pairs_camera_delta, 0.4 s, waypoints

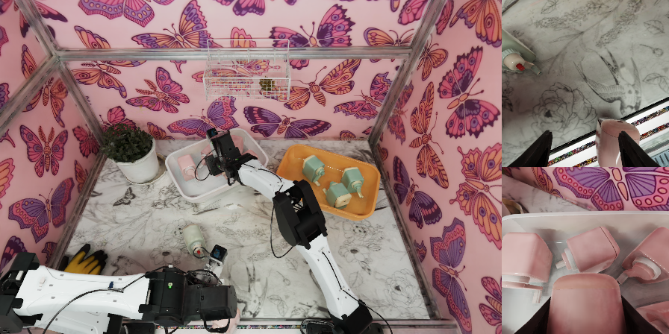R -125 -28 1032, -39 -12 91, 87 -39 31, 56. L -95 307 717, 20 20 96, 91 33 -26, 67. Camera 879, -1 -64 -77

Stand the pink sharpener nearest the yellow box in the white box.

R: position x=+2 y=+27 z=+31 grip=-40 | L: position x=+0 y=+0 z=+0 grip=-1
